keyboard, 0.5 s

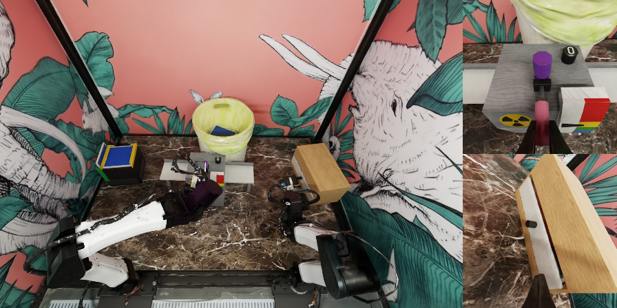R 316 810 448, 47 38 80, 74 -66 -12, 0. L -87 674 416, 4 51 86, 100 1 -5, 14. Camera 904, 2 77 63, 100 -3 0

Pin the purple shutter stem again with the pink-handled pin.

L> f1 w13 x14
